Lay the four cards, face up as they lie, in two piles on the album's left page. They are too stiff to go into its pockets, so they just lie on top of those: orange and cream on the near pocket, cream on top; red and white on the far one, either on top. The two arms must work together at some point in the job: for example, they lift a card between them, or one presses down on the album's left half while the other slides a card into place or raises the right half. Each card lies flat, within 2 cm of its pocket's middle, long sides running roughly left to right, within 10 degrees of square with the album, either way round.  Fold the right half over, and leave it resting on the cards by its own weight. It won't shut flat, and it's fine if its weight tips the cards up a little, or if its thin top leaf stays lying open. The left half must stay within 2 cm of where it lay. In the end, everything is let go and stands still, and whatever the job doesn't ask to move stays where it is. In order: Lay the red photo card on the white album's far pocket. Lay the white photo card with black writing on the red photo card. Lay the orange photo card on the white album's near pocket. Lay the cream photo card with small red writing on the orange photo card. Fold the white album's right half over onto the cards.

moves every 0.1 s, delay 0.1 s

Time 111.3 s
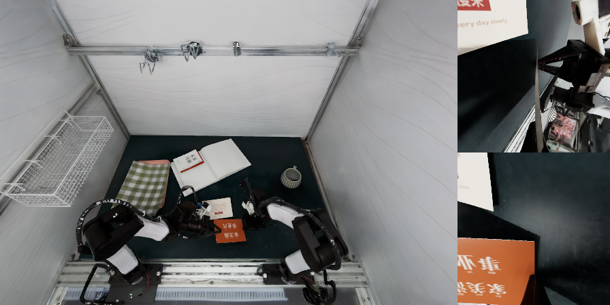C551 R520725318455589491587546515000 L492714312591541495541409507000

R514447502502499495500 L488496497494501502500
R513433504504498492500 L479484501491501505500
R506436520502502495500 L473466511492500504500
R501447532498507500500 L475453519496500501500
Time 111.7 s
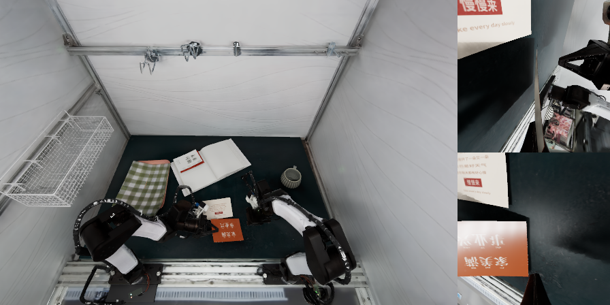C551 R523709323460592496590540516000 L487709315591542496542410512000

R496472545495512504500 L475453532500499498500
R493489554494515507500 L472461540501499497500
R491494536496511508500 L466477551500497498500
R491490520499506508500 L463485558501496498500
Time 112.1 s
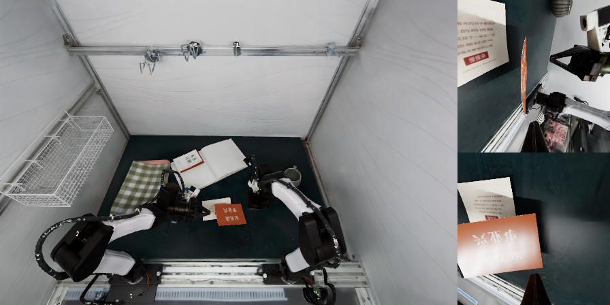C551 R524707338460591496591540502000 L478695332592538505537408512000

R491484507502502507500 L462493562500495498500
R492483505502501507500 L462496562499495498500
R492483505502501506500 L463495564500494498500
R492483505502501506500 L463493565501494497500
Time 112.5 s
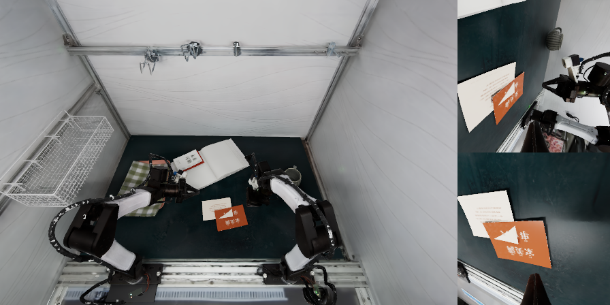C551 R523706339458591496591542500000 L464696356591538516535408517000

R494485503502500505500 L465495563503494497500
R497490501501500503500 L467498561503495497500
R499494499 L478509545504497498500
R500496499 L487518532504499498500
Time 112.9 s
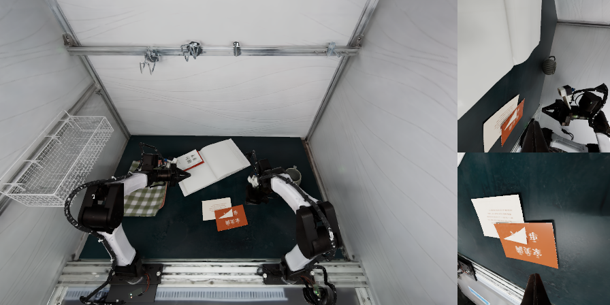C551 R521703340454589498589546500000 L452697378589536526532407519000

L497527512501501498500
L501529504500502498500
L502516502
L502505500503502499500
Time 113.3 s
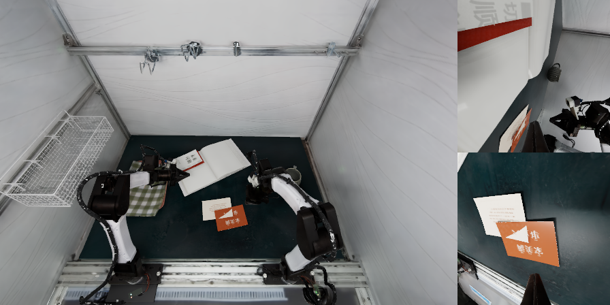C551 R521703340454589498589546500000 L451708380589537526532408522000

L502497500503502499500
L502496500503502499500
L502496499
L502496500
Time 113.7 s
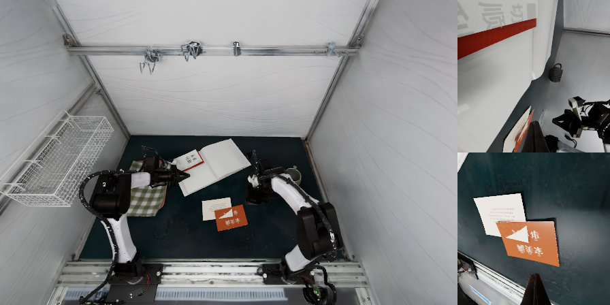C551 R521703340454589498589546500000 L451708380589537526532408520000

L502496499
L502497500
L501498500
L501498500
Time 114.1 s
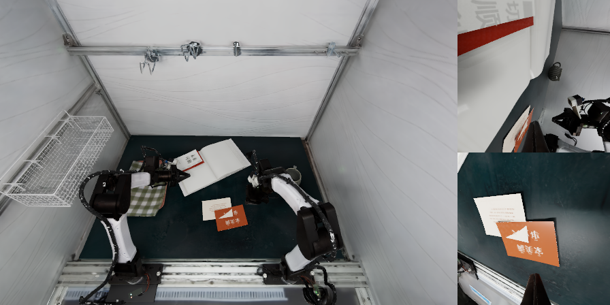C551 R521703340454589498589546500000 L451708380590536525531407519000

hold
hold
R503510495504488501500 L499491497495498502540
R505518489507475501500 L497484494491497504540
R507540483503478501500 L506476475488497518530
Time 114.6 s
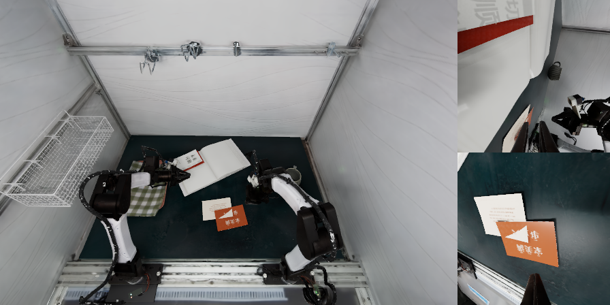C551 R522703340454589498588546508000 L451708379590537524532408523038

R507560478496485499500 L515469460488498532505
R505553482494492499500 L527470446489500541500
R502534491496496500500 L533480439489501544500
R499513499500497502500 L529501436488498545500
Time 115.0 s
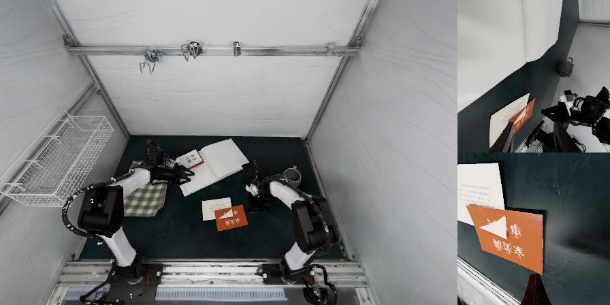C551 R524716334456589489588545517000 L462694366577561519557421522042

R499507500 L523514437487495546500
R500507496 L522522440488494545500
R500507495 L523521445491494544500
R500507494 L523528451494494540500
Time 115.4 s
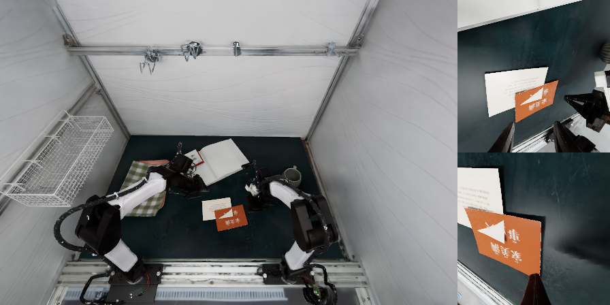C551 R524716336455589491587545519000 L478696345549587508584450522042

R500507494 L523539456495495537500
R500505494 L518557460495497533500
R500502497 L515564464495499529500
L503544480498498521500
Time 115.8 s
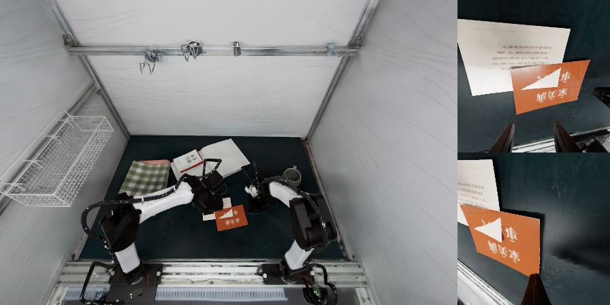C551 R524718334455589489587547519000 L491711328522598500596478518042

L495521495501496513500
L490501506504494507500
L490495509504495505500
L490496508504495505500
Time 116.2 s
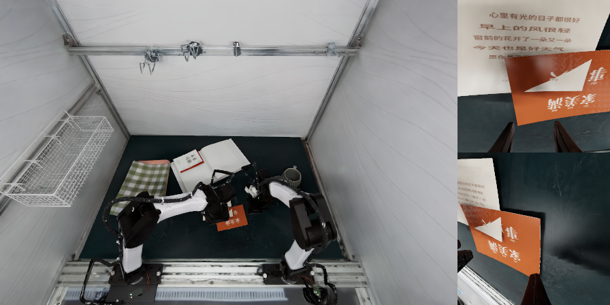C551 R524718334455588489586547519000 L492718324515599498597486517042

L491495507503496505500
L492496506503497504500
L493497503502498503500
L494499500
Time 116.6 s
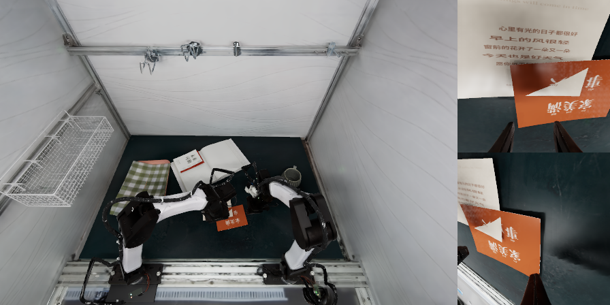C551 R524718334455588489586547519000 L491717327512599502597488520042

L496499499
L498499498
L499499498
hold
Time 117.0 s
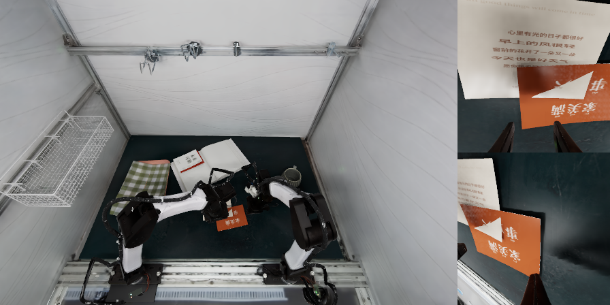C551 R524718334455588489586547519000 L490717327511599502597489521042

hold
L500501498
L499502498
L500502498
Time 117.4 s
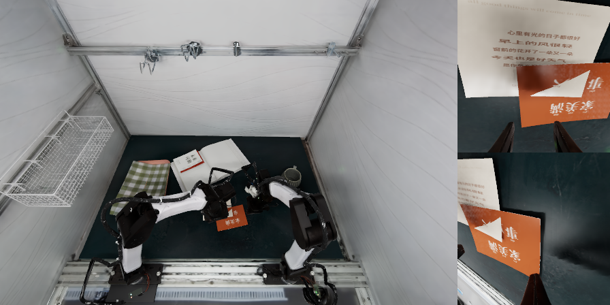C551 R524718334455588489586547519000 L490716327511599503597488521042

L500502499
hold
hold
R500506500 L501508499
R500511500 L501514499
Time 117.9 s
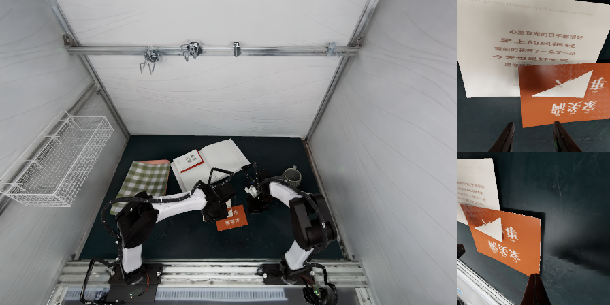C551 R524718334455588489586547519000 L489717327511599502597489521042

R500514500500501499500 L501518499
R500514499 L503517500
R500512500 L504516501
R500511501 L504517501
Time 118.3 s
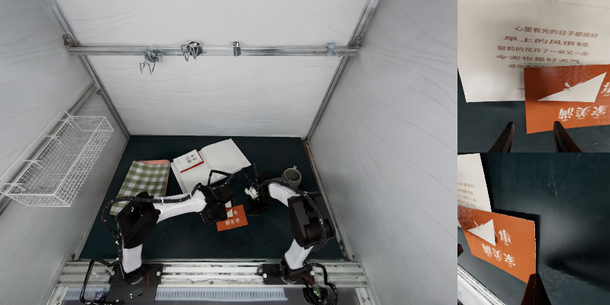C551 R524722334455588489587547518000 L488720326511599502597489521042

R500509501 L504515501
R501509500 L503516501
R502509499 L503518500
R503510497499500498500 L502520499
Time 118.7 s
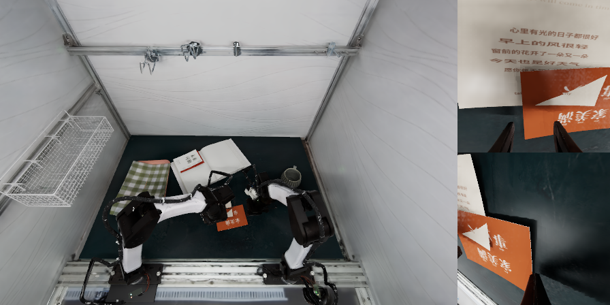C551 R524724334455588489586547518000 L489721326512599503597487521042

R503508498 L501518499
R502506499 L502515499
R502504499 L502512500
R502504499 L502511500
